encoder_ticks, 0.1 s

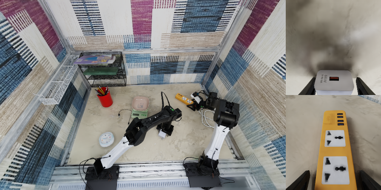R joints -23 130 83 -17 -50 -56, 495 -376 19, 56 60 -58, 72 -69 -2, 78. L joints -59 150 138 -85 4 -28, 235 -102 20, -13 8 -99, -52 -86 0, 64. Camera -120 43 883, 65 0 -76, -3 -100 -2
1787,3530,2998,1860,1475,1412,78,1376,3753,3613,1083,2089,1733,64

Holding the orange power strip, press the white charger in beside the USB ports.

1790,3526,2993,1871,1487,1410,77,1384,3750,3604,1088,2093,1741,64
